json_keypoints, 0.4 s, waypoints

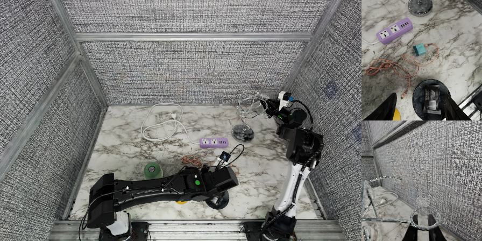R 578 -381 213, 69 70 17, 72 -70 -6, 14. L 167 -78 196, 55 -39 -74, -58 -81 0, 63. Camera -122 64 893, 64 0 -77, 0 -100 0
{"right": {"points": [494.9, -464.3, 192.7, 566.0, -368.5, 214.3, 590.6, -392.5, 212.2]}, "left": {"points": [101.0, -31.4, 284.8, 142.5, -111.7, 195.7, 190.7, -44.1, 195.9]}}

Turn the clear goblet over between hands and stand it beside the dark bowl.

{"right": {"points": [507.2, -468.6, 184.8, 580.9, -375.1, 205.5, 601.4, -395.1, 202.9]}, "left": {"points": [101.0, -31.5, 285.2, 142.2, -111.9, 195.9, 190.6, -44.1, 196.1]}}
